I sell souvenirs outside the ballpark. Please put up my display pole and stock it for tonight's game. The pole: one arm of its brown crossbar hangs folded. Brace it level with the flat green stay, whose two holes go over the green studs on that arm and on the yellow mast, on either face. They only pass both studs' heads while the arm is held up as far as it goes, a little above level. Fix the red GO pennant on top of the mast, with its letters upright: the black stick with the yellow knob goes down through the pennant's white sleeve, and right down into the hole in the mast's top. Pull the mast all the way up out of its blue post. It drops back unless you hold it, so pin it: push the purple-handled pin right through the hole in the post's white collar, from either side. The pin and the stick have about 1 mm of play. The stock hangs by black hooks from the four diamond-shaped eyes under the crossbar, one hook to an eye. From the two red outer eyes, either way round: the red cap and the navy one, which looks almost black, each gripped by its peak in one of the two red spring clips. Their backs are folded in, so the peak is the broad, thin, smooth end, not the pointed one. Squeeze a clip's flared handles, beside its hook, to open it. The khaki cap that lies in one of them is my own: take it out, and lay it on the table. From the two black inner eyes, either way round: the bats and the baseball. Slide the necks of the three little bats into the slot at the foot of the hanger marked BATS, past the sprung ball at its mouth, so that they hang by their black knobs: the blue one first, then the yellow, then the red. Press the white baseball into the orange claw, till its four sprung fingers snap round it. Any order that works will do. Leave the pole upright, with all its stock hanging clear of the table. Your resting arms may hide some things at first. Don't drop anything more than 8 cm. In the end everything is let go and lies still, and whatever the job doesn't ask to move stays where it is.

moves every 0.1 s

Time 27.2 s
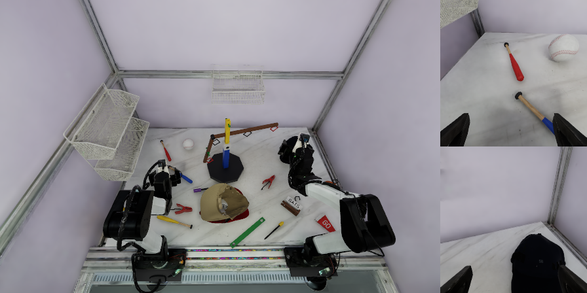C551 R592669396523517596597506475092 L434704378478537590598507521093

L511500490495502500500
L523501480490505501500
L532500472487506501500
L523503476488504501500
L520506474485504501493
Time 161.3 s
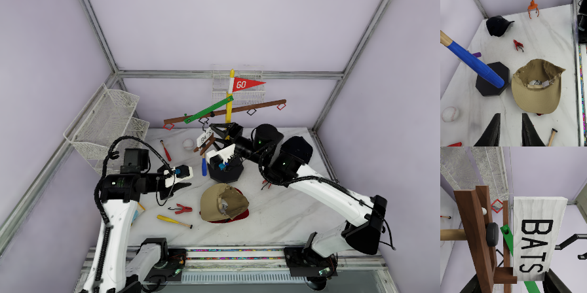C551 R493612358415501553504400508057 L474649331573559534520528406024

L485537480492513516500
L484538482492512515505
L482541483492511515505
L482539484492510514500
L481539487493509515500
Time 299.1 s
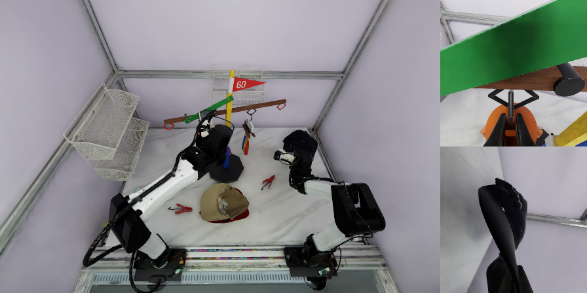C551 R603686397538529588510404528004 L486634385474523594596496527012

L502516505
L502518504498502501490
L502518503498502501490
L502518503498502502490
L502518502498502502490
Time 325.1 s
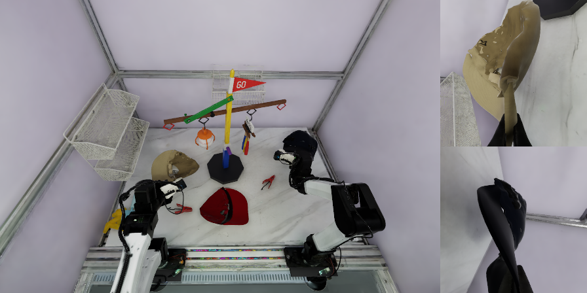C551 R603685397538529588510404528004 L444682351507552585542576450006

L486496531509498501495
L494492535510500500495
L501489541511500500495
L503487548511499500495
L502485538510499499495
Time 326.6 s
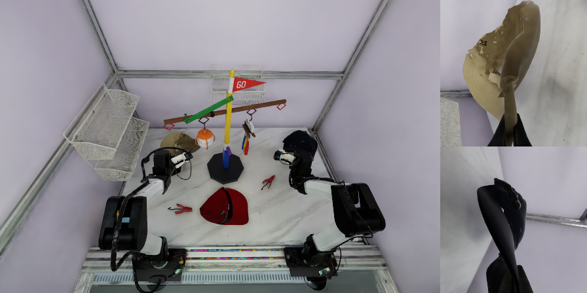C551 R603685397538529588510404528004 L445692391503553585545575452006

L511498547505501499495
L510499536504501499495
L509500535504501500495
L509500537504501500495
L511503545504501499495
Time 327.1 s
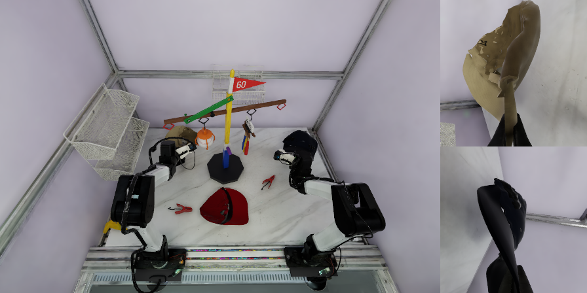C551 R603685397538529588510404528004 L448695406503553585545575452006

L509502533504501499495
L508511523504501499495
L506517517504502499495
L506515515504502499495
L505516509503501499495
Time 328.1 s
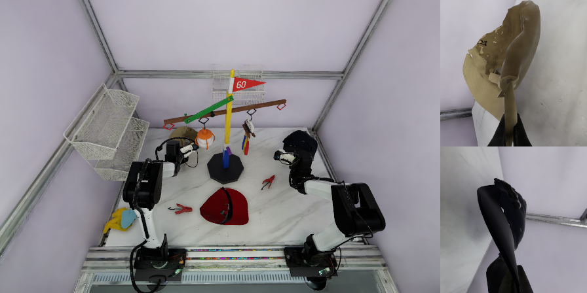C551 R603685397538529588510404528004 L449706414503553585545575452006

L504516496500502500495
L504514496
L502511499
L500508501502504501495
L501507501502504501495
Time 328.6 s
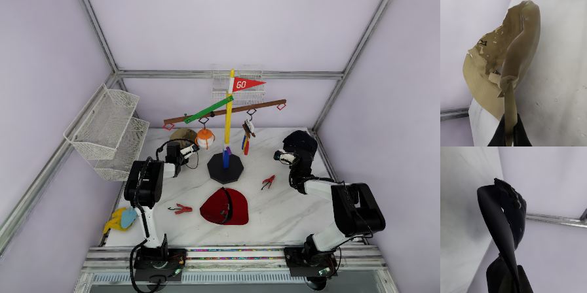C551 R603685397538529588510404528004 L449709414504553585545575451006

L503505501502504501495
L502503501502504500495
L502503500502503500495
L502503500502503500495
L502504500502503501495
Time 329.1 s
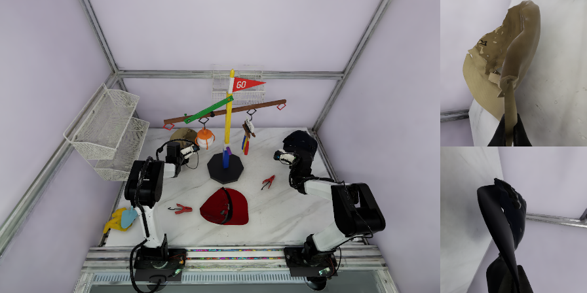C551 R603685397538529588510404528004 L450709414505552585544575451006

L501504499501503501495
L501505498
L500504498
L500502499
hold
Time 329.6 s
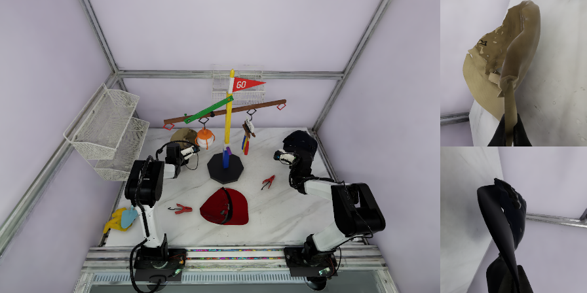C551 R603685397538529588510404528004 L450710414506551585542576451006

hold
hold
L500501500499500500525
L500501500499500500525
L500501499499500500519
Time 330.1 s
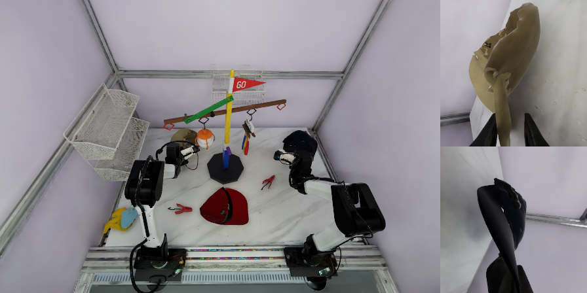C551 R603685397538529588510404528004 L450709414506551586542576451030

L500502499
L500502499
L500502499
L497496486498499500500
L495491475497499500500
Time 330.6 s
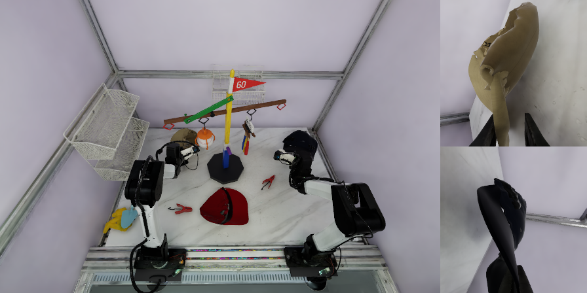C551 R603685397538529588510404528004 L450710413506552585542576450030

L493486467497499500500
L494480475
L497472473
L499472465502500500500
L500480469
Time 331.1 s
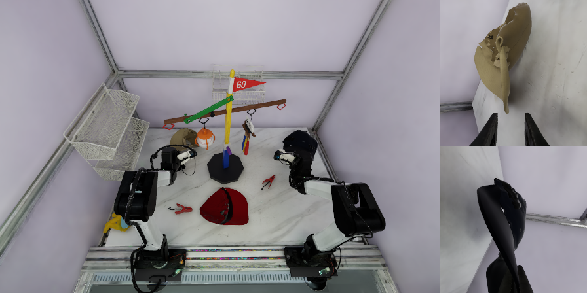C551 R603685397538529588510404528004 L448703401505552585543576451030

L501486483
L501495495
L501501496
L501501496
L501500496
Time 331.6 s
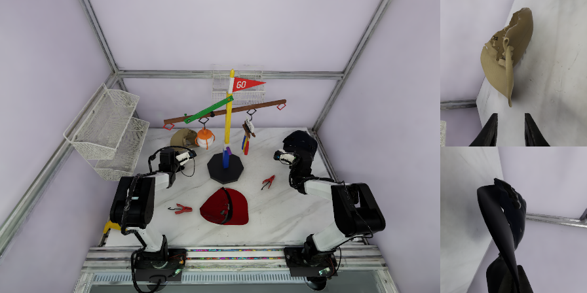C551 R603685397538529588510404528004 L448700399505551586543576452030

L501500496
L501499497
L501497498
L501495500
L501496500
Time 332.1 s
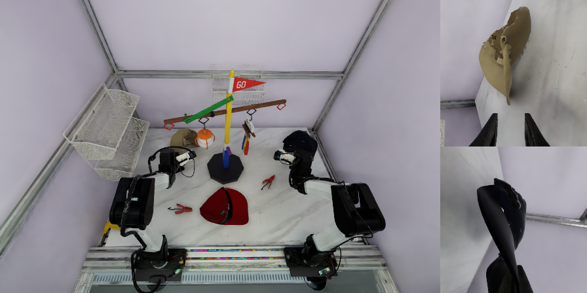C551 R603685397538529588510404528004 L448700398505552585543576451030

L500499500
hold
hold
L502505486495503499500
L505511472491506499500
L508515460487509499500
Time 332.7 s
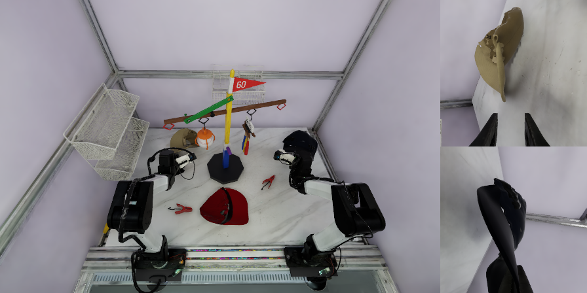C551 R603685397538529588510404528004 L449701393508555583542574447030

L506512470489507499500
L504505470485510499507
L503498468482513498507
L502495459478516498507
L505493455478518497500
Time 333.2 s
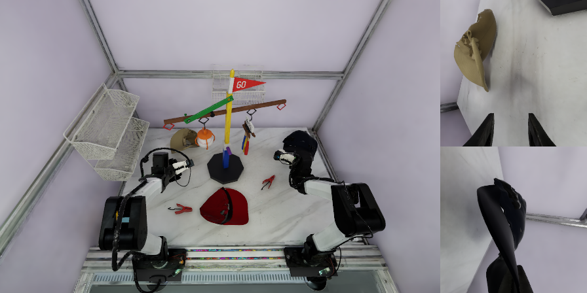C551 R603685397538529588510404528004 L448700381517568571535563431039

L507500462481515497500
L508508456479515497500
L507507453477516497500
L505502464483512497500
L506497462484513497508
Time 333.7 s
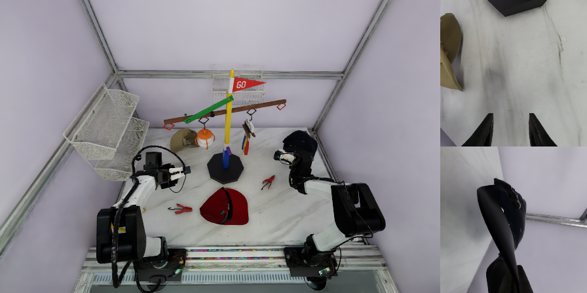C551 R603685397538529588510404528004 L449700367528582551524545414041

L507497456482514496508
L505497465485511496500
L505495462484512496500
L506496456483513496500
L505496452480514496507
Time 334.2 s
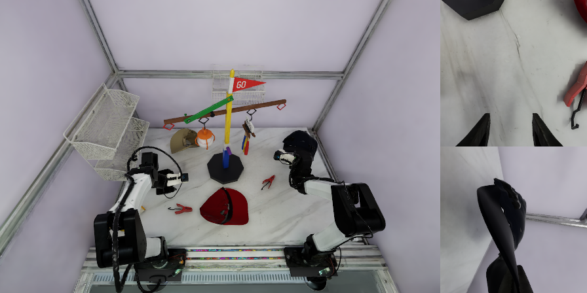C551 R603685397538529588510404528004 L449700354534589531513528405048

L504497450479514496507
L504497452479513495507
L504498454480512495500
L505498464484509495500
L508504473487507495500
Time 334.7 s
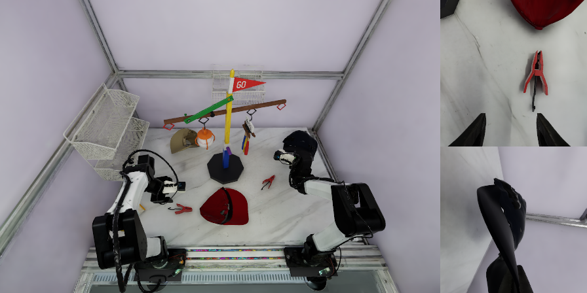C551 R603685397538529588510404528004 L449699341537592511501511401056

L509509479489505496500
L509512483491503496500
L509514482491503496500
L509513485492502496500
L508511488493502497500
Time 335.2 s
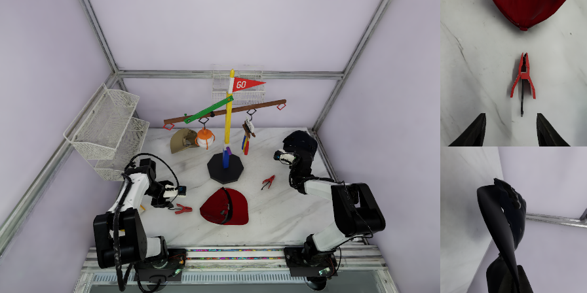C551 R603685397538529588510404528004 L450702337538592505498506400056

L508510489493502497500
L508511489493502497500
L508511488493502497500
L507509489493501497500
L505506491494501497500
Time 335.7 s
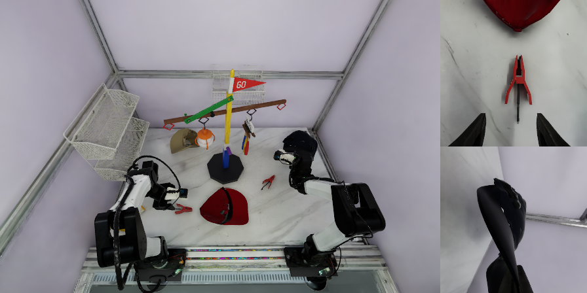C551 R603685397538529588510404528004 L451705335538592503496505400056

L504504493494500497500
L505503492494500497500
L505503492494500497500
L505503492494500497500
L504502492495500497500
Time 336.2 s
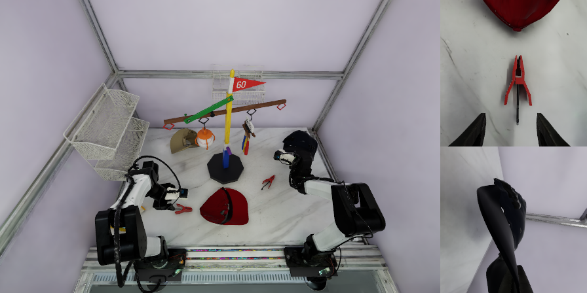C551 R603685397538529588510404528004 L451706335539592501496503400056

L504501493496500498500
L503499495497500498500
L502499497
L501499498
L500499500
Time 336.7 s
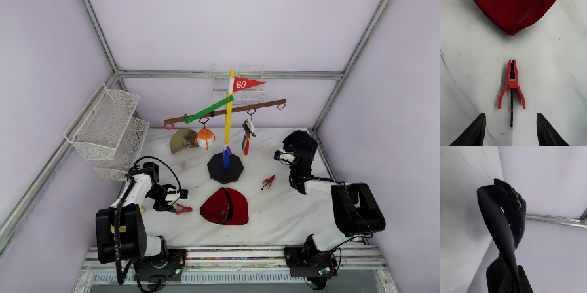C551 R603685397538529588510404528004 L452706333541591498496499400056

hold
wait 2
L501512507503500501500
L503525512505500501500
L506533510504500501500
L507533508503499501500
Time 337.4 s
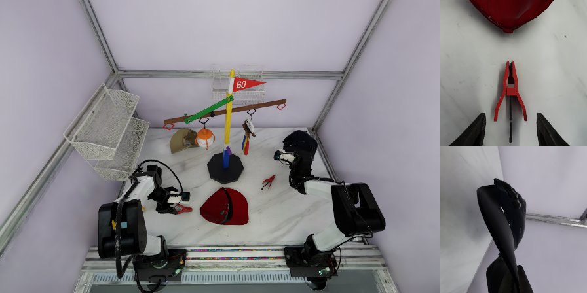C551 R603685397538529588510404528004 L454713333541591497495499400056

L507526508504498501500
L507522508503498501500
L506516505
L504512503501499501500
L502506503
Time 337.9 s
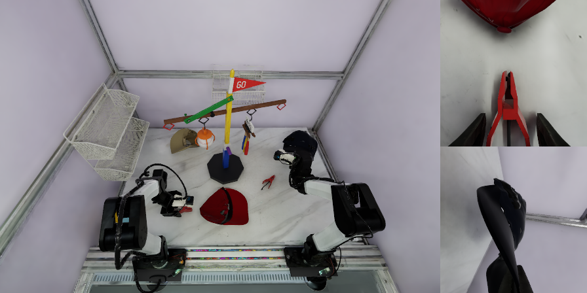C551 R603685397538529588510404528004 L457720332541591497494499400056

L500504504
L500503503501499500491
L499503503501499500491
L499502502501499500482
L500502502501499501482
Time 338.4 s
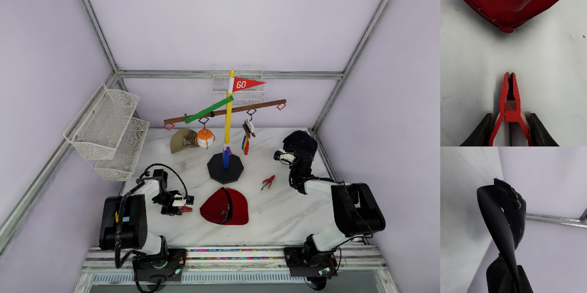C551 R603685397538529588510404528004 L457720333541591497495499400039

L500502501501499500482
L499502501500499501482
L499501501500500501483
L499501501501500501487
L499501501501500501491
